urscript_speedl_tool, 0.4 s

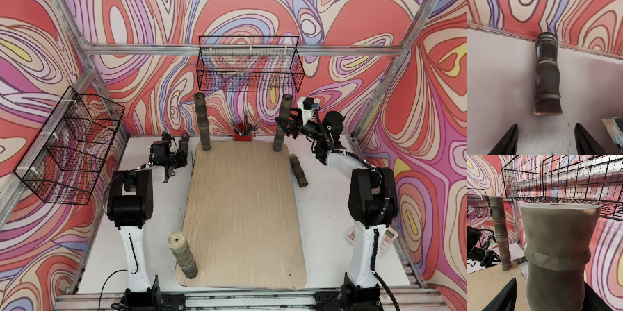R 182 601 683, -84 -9 54, 54 -1 84, 61. L -237 842 679, 13 60 79, 96 -26 4, 55. Camera 894, 0 78 63, 100 -1 0

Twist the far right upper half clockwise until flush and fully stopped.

speedl(in_tool([0.001, -0.001, 0.000, -0.01, 0.00, 0.01]), a=5) # right
rq_move(123) # right
speedl(in_tool([0.000, 0.000, 0.000, 0.00, 0.00, 0.00]), a=5) # left
rq_move(98) # left
